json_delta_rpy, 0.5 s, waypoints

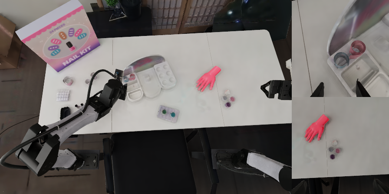R 276 -443 302, 48 2 -88, -1 -100 -2, 92. L 378 179 94, 72 -22 -66, -29 -96 0, 42. Camera 51 46 898, 31 1 -95, 0 -100 -1

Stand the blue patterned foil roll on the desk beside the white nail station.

{"left": {"position": {"x": 24.8, "y": -9.6, "z": -21.3}, "rotation": {"roll": 0.2, "pitch": 0.2, "yaw": 0.7}, "grip": 0.44}}
